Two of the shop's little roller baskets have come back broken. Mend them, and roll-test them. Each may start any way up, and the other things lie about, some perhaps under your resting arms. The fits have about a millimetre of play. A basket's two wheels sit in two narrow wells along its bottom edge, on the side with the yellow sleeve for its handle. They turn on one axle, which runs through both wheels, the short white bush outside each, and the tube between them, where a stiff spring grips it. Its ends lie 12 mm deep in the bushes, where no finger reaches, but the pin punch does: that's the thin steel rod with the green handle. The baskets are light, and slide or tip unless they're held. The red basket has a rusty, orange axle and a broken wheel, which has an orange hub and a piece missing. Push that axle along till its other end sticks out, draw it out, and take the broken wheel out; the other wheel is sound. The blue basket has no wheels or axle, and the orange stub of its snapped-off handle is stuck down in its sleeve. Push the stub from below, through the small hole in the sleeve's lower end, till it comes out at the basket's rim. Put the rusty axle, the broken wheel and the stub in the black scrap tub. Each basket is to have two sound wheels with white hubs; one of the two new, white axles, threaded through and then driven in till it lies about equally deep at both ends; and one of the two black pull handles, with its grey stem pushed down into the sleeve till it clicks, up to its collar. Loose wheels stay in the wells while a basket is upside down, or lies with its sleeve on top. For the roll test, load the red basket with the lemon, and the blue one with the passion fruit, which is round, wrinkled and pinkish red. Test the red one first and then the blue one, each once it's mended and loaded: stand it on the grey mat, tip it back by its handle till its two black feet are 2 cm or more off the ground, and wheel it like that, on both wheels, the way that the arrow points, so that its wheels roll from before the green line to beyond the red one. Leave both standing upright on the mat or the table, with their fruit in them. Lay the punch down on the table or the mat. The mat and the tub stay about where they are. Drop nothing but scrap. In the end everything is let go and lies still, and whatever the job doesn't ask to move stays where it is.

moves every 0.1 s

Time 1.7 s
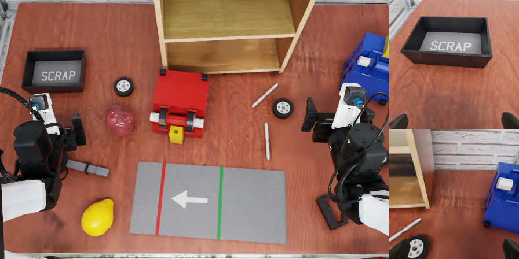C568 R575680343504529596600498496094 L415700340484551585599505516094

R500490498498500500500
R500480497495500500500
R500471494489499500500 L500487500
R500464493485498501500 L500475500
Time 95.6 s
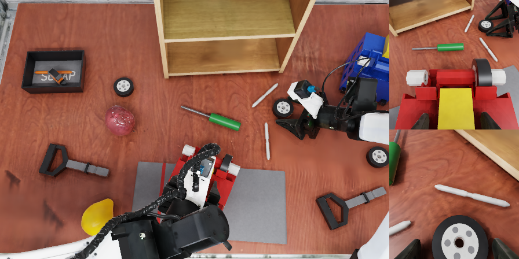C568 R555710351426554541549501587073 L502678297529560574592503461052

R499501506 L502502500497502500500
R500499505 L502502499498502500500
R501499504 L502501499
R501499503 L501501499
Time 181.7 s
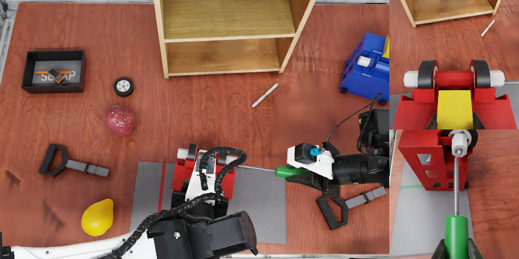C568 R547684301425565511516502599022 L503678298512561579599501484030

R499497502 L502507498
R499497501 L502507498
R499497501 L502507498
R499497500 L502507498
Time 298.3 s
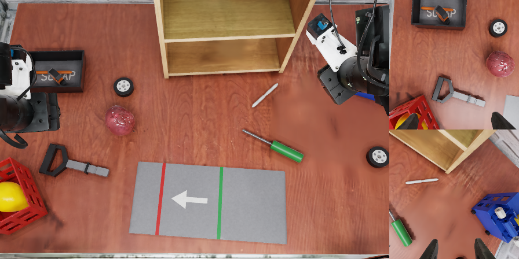C568 R566655346498583555579467552038 L423661325495592540600502509074

R523506507498496486500 L510508528501500502500
R524507507498496485500 L513509530501501502500
R530508509498496483500 L519514535500502502500
R523506508498497487500 L513511528
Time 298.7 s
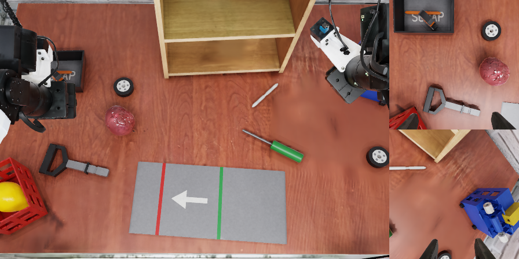C568 R573657348507584554572459556038 L428666333497593536600502504074

R523506510499497486500 L512513526501501502500
R525507511499496485500 L512512528502501502500
R530509513500496483500 L517517534501503502500
R524508510500498486500 L513514527
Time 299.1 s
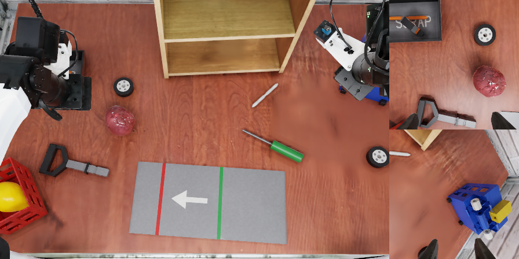C568 R579658351515583554564450558038 L433673340498594533600502500074

R524512509499497486500 L513516526500501501500
R525517508497497485500 L515516527501502501500
R531522509496497483500 L520521532500503501500
R525519507497498486500 L515517524
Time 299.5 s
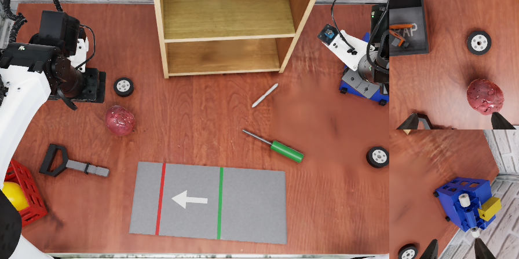C568 R586661353523581555556443560038 L438680347499595530600502496074

R525519507497497485500 L514520523500502501500
R526517509498497484500 L514520524500502500500
R530520510498497483500 L519525529500504500500
R524518508498498486500 L516521522500503500500
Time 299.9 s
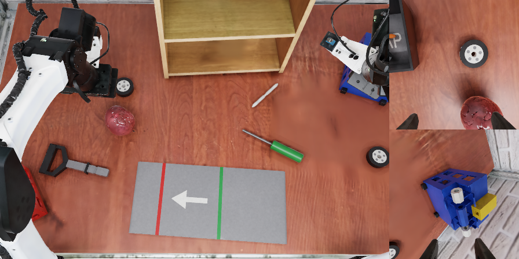C568 R592666356531578555546437563038 L442688353500596528600502493074

R524519508498497486500 L516522519500503500500
R524517508498497486500 L514520519500503500500
R525519508498498486500 L515520522500504500500
R523519507498499487500 L514521519500504501500
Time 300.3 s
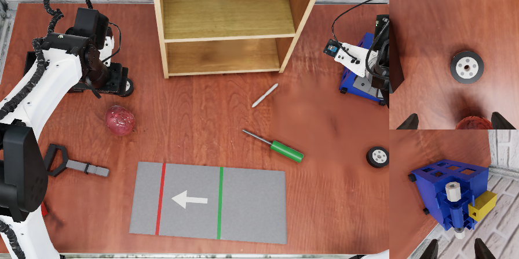C568 R598670358538574555536433565038 L446695359502597526599501490074

R518516505498499489500 L512517513500503501500
R516513504498499490500 L510512510
R515511503499499491500 L509509510501502501500
R514512502498500492500 L508509510
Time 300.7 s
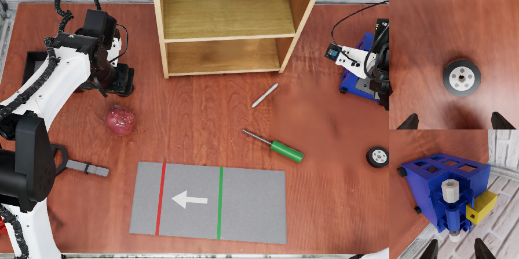C568 R601673360542571557530430565038 L448699361502597525599501487074

R513513501498500493500 L507509509500502501500
R512512501498501494500 L507510508
R511513500498501494500 L507509507
R511513499497501494500 L507509506
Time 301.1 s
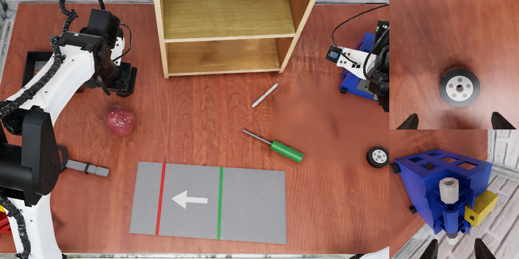C568 R603674361544569557526429565038 L449702363503597524599501486074

R510512499497501495500 L506507505500501500500
R509511498497501496500 L505505504
R507510497498502497500 L504503503
R506509496498502497500 L503502503
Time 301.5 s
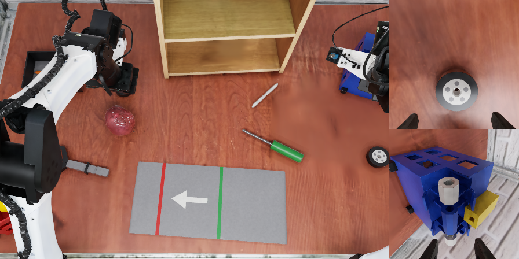C568 R604675361545568558524428566038 L450703364504597524599500486074

R506510496497502498500 L502502503
R505509496497502498500 L502502503
R505508497498501498500 L502502502
R503506497 L502502501
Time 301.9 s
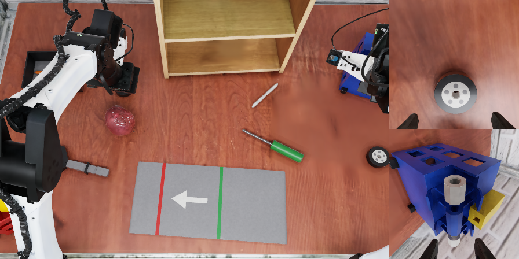C568 R605677360547568556524429567038 L450703364504597524599500486074

R502503498
hold
hold
hold
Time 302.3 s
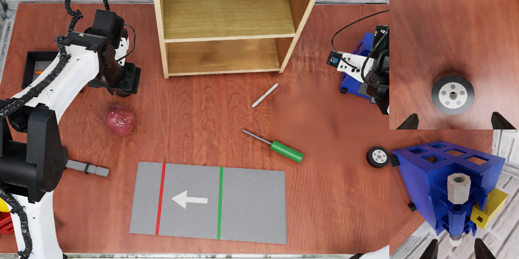C568 R606677360548568556523429567038 L451703364504597524599500485074

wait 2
R503504503
R506508507500501501500
R508511510 L499507502
R507511511 L499513504
R504505512 L499516505
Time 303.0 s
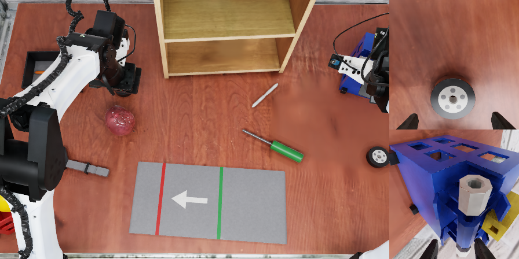C568 R609683361549570553525431568038 L451705365504597524599500485074

R501497511504499502500 L499513503
R500495511504498502500 L499510503
R500497511504498502500 L498508503
R500498511503498502500 L498509503
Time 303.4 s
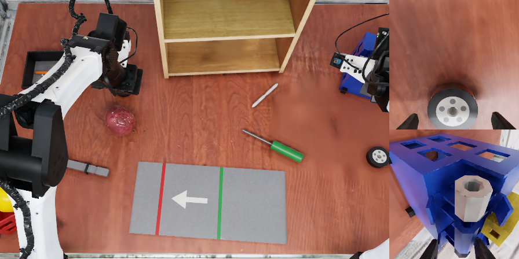C568 R610683363549569553525430567038 L452708366504597525599500485074

R499500511503498502500 L498511502
R499499511502498502500 L498511502
R499498511503498502500 L498510503
R498497509502498502500 L498507502
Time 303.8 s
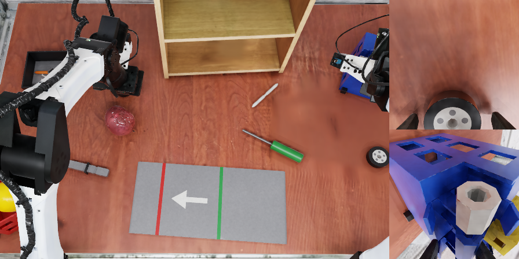C568 R611685364549569554525430567038 L452711367504597524599500485074

R497496508502498502500 L498504501
R497495508502498502500 L497501501
R497495507502498502500 L497500500
R497494507502498502500 L497501500
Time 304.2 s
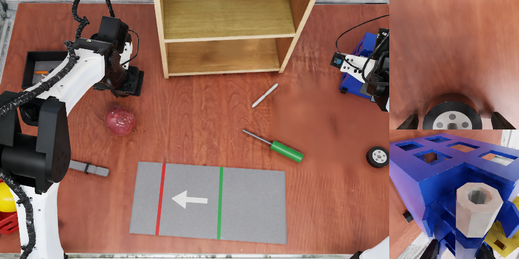C568 R611685364549569554525430567038 L452712367504597524599500485074

R496494507502498502500 L497501500
R497494507502498502500 L498501499
R498495505
R499498502
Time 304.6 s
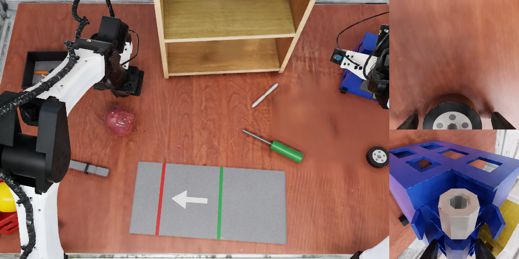C568 R611684366547568556525429565038 L452712367504597525599500485074

hold
hold
hold
hold
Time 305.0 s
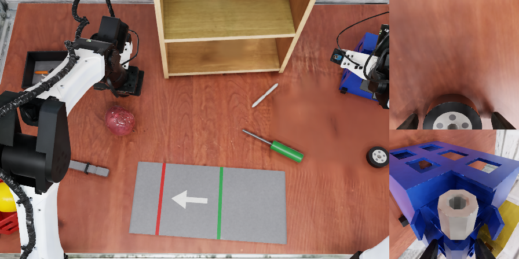C568 R610684366546568556525429566038 L452712367504597525599500485074

R500501499499501500462
R500500499500501500462
R500501499500501500481
R500501499500501500480
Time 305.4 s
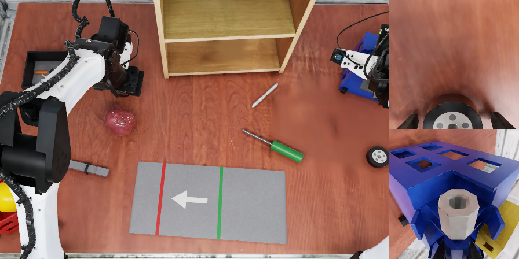C568 R610684366546569556525429566020 L452712367504597525599500485074

R500501499500501500480
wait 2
L499500499499500501460
L500500499499500501460
L500500499499500500460
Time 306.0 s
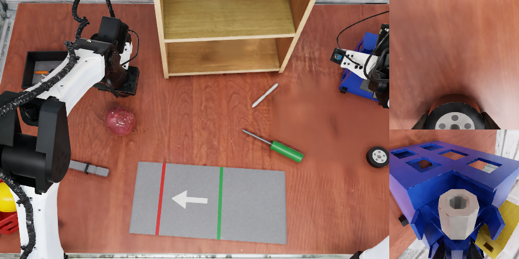C568 R610684366546569556525429566020 L452712367504597525599500485051

L499500499499500500460
L499500499499500500460
L500500499499500500460
R501487498
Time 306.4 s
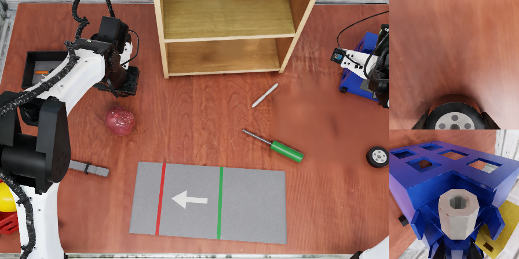C568 R611684366547569556526429565020 L452712367503597525599500485051

R500474498
R491464493500496499490
R482456489501491499490
R475447486504488499490
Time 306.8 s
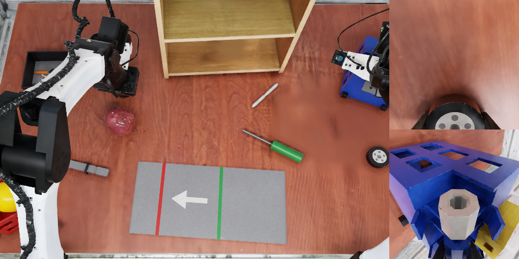C568 R609682362546573551526434571020 L451712367503597524599500485051

R465444485506483499490 L501492501
R459446485508480499490 L501484501
R456454482508478499490 L501476502
R468467487506483499490 L501477505
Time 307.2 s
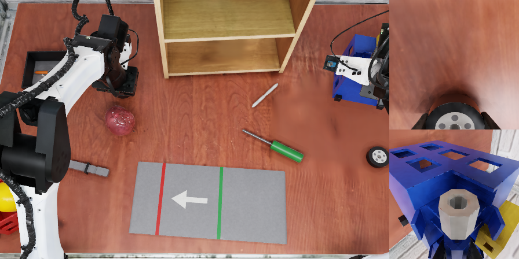C568 R600671357538572558517433572020 L451711365503598521599500485051

R468472488505483499490 L498466503504501499490
R466472488506482499490 L495455501504502499490
R459470483507479499490 L493443499505503499490
R467469488508483500490 L493445503507502498490
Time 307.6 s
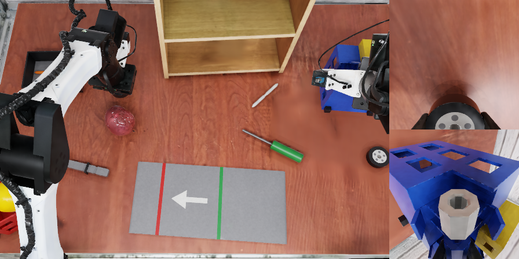C568 R591670351530573561506435575020 L450707364502599517599501483051

R467468489509483500490 L492440502508502498490
R466471488508482500490 L492440498507503498490
R459474483507479500490 L492438495506504498490
R467475488507483500490 L495448496506503498490
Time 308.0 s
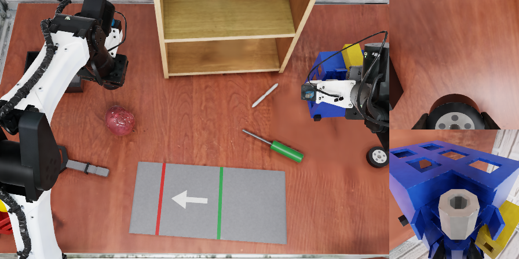C568 R581666345519573566494434575020 L447693363502598519598502481051

R467475488508483501490 L498446493506504498490
R466477486508482501490 L500445489505505498490
R459479481508479501490 L500440486505506497490
R467478487508483501490 L501448490506505497490
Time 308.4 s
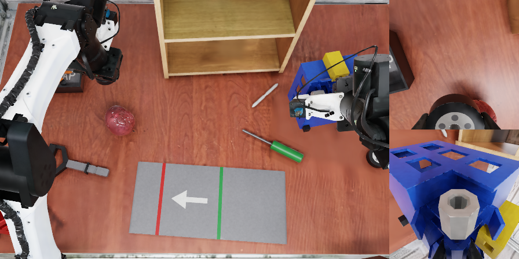C568 R572664339509573568484434573020 L446682360502598519597502476051

R466478487508483501490 L509454483506507497490
R463480486508482501490 L517461476505509497490
R459482481507480502490 L523464472504511497490
R456482479507478502490 L531479472504511497490
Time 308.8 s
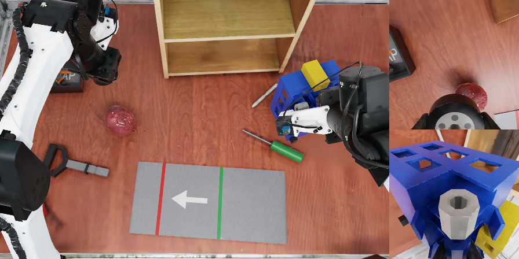C568 R562664333499573568473434570020 L449673354504598520595502469051

R457482480508478503490 L537495475504510496490
R456484479508478503490 L538508478504509496490
R468485486507483503490 L528503491506506496490
R468485486507484503490 L527503498509504495490
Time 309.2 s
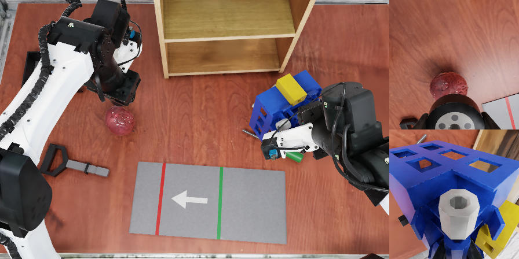C568 R552664326488573567462434565020 L458679344505599514591502459051

R466486486508483503490 L529504501510503494490
R458488480508480503490 L534512497509503494490
R467486486508484504490 L528504501509502495490
R467485487508484505490 L527506504509501494490
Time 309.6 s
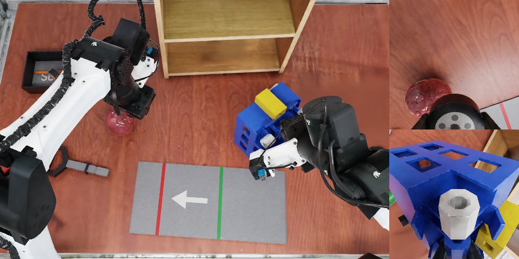C568 R543666320479574564453435560020 L465687341506599514589501454051

R465486487509483505490 L527508506510500494490
R457488482509480505490 L530517502509500495490
R465485488509484506490 L526510502508500495490
R465484489509484507490 L527512505508500495490
